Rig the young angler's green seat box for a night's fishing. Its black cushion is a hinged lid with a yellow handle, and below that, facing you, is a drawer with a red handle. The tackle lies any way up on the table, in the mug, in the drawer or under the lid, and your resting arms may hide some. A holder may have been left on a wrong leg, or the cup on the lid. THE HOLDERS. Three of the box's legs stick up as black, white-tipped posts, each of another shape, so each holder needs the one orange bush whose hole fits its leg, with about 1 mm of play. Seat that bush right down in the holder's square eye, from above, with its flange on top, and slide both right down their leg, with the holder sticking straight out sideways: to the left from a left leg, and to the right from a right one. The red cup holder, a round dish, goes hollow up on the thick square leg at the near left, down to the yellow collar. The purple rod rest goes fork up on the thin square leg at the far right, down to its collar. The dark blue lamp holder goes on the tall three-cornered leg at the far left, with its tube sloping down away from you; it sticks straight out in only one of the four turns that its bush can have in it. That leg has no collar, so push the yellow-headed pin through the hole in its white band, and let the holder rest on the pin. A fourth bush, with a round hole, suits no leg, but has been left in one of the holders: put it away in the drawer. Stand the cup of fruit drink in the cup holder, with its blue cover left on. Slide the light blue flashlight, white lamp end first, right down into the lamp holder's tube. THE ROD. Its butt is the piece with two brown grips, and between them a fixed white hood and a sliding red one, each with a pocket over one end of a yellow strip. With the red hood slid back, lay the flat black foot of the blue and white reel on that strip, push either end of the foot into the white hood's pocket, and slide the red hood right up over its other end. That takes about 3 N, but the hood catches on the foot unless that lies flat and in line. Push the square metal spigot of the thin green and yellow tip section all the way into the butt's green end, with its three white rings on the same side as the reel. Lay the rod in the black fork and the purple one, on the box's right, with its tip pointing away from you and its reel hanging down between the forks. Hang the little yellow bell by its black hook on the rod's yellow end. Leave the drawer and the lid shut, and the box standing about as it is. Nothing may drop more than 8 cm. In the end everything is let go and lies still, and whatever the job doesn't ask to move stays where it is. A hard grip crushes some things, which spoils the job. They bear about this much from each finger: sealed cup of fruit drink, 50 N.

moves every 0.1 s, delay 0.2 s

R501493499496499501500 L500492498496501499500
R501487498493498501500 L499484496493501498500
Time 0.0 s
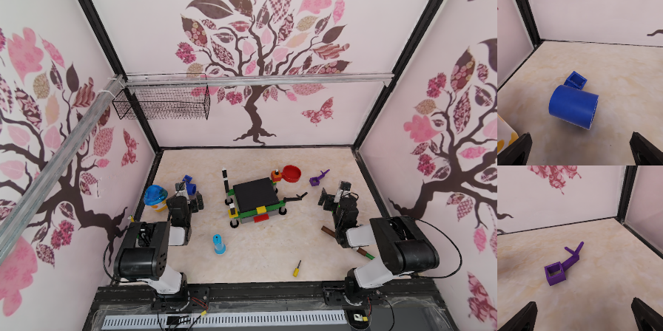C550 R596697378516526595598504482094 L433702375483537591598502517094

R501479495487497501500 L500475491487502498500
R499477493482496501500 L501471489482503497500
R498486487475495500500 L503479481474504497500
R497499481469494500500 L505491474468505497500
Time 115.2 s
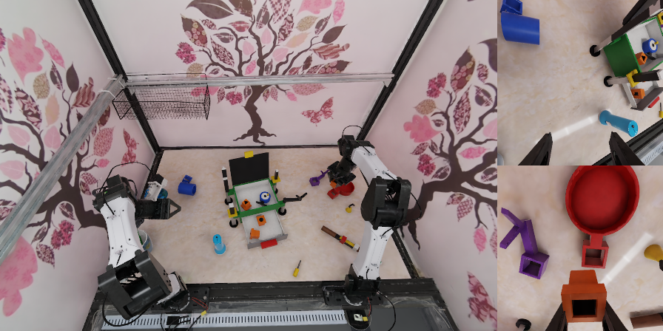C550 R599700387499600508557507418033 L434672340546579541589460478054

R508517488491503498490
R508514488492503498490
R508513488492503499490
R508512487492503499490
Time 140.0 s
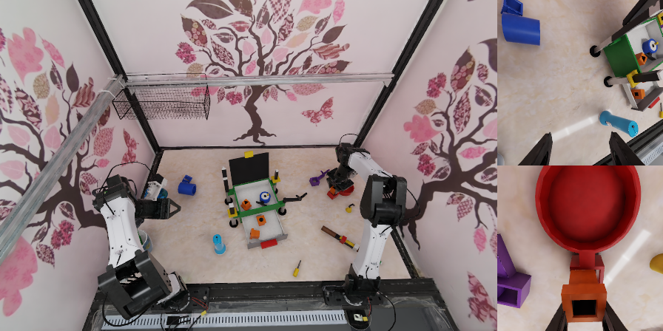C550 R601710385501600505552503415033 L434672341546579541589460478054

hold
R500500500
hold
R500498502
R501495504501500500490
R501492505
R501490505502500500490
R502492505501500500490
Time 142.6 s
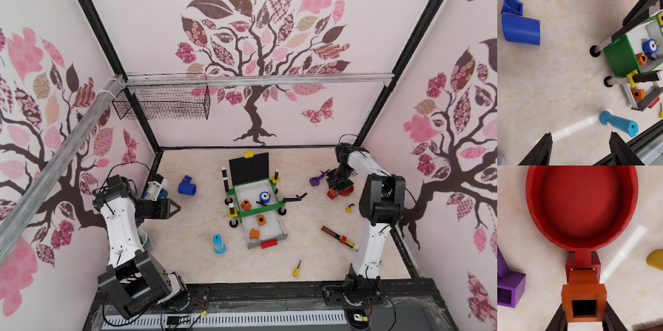C550 R601710384500600500552500415033 L434672341546579541589460478054

R501496502
R501496502
R501496502
R501496502
R501496502
R501497502
R501497502
R501498502
R501498502
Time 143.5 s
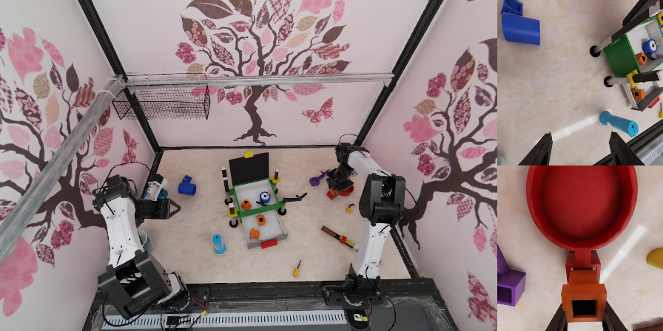C550 R601710384500600500552500415033 L434672341546579541589460478054

R501498502
R501498501
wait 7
R501499501500500498490
R501497502501500497490
R501497502501500497490
R501497502501500497490
R501499500500500498490
R500501499499500500490
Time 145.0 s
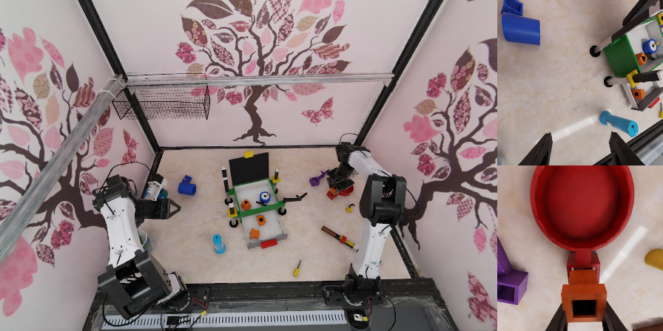C550 R601709384501600501552500415033 L434672341546579541589460478054

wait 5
R499502499
R499502499
R499502499
R499502499
R499502499
R500503499
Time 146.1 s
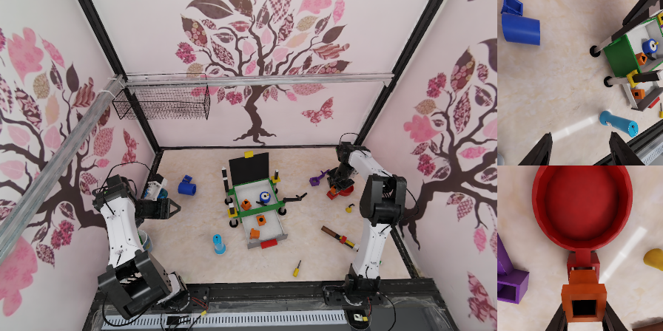C550 R601709384501600501552500415033 L434672341546579541589460478054

R500502499
R500502499
R500502499
R500502499
R500502499
R500502499
R500502499
R500502499
R500502499
R500502499
R500502500
R500502500
R500502499
R500502499
R498503499
R496504498
R497504498
R497504499
R499502501
R500500502
hold
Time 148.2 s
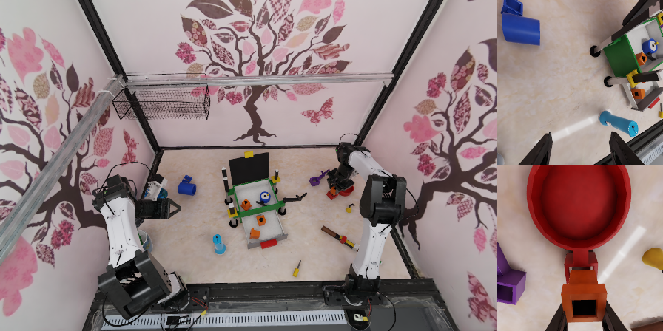C550 R601709384501600500552500415033 L434672341546579541589460478054

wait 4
R498505502
R497510503
R499507502501499500490
R501502500502499500490
R498499499
R495496499503499500490
R494496503
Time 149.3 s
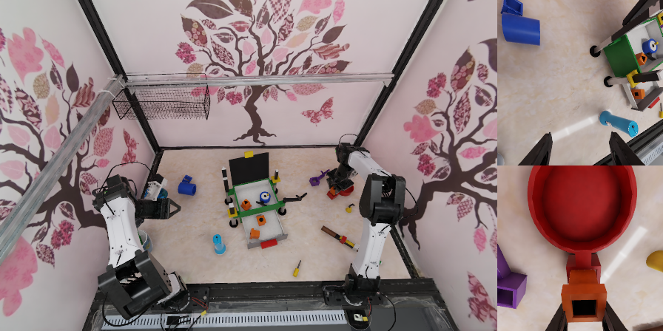C550 R601711384501600500552500415033 L434672341546579541589460478054

R494498505502499500490
R497497505501500500490
R501497504500500500490
R506498503
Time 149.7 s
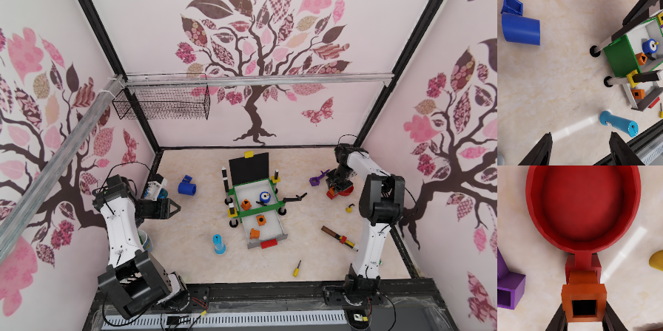C550 R600711384501600501553500415033 L434672341546579541589460478054

R511499501
R510498499501500500490
R509496497502500500490
R504496496
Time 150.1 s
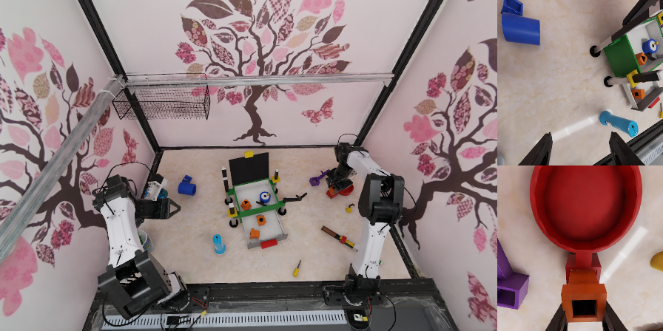C550 R601711385501600501553500415033 L434672341546579541589460478054

R499496496
R497495499
R495494503503499500490
R495495505
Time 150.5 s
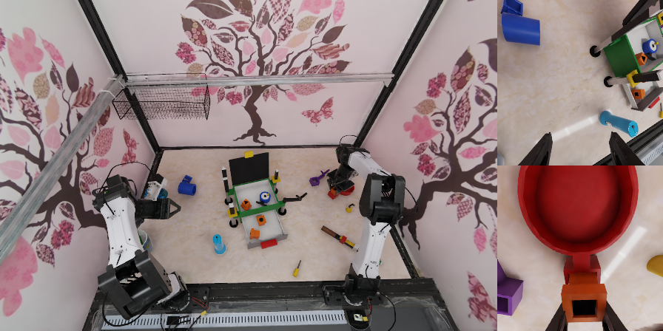C550 R602712384501600500552499414033 L434672341546579541589460478054

R495495505
R496495505
R496495504
R497496501501500500490
R497497498
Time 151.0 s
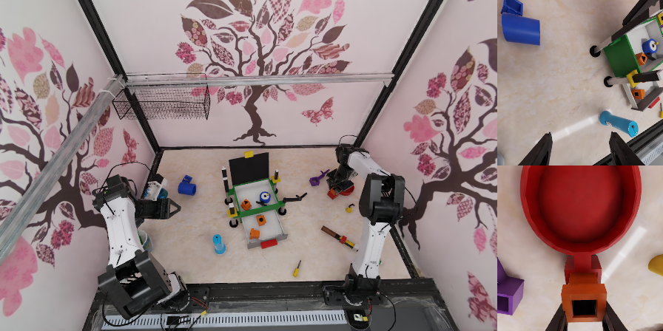C550 R602712384501600500552500415033 L434672341546579541589460478054

R497497498
R497497498
R497497498
R497497498
R497496499
R498494500
R499494501
R500494501
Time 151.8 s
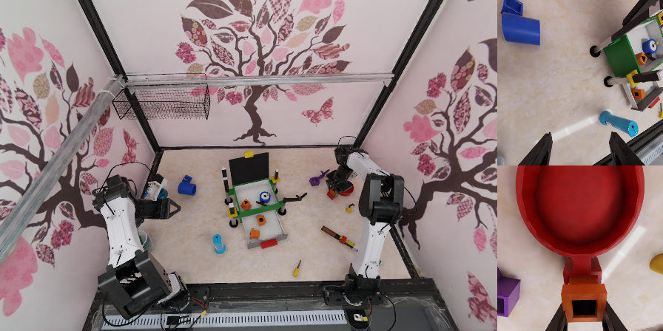C550 R601713384501600499552499415033 L434672341546579541589460478054

R500496501
R500498501
hold
hold
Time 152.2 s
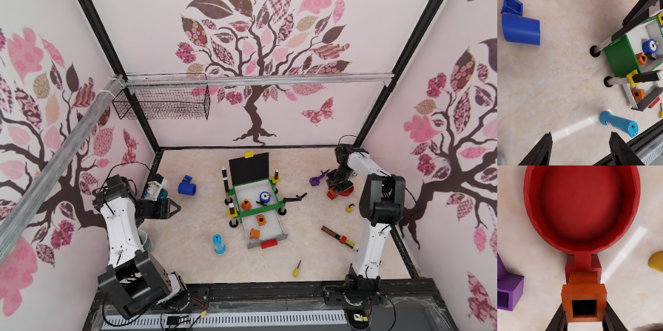C550 R601711384501600501552500415033 L434672341546579541589460478054

hold
R500503501
R500506502
R501509502
R501511503500501501490
R500511502
R500513502
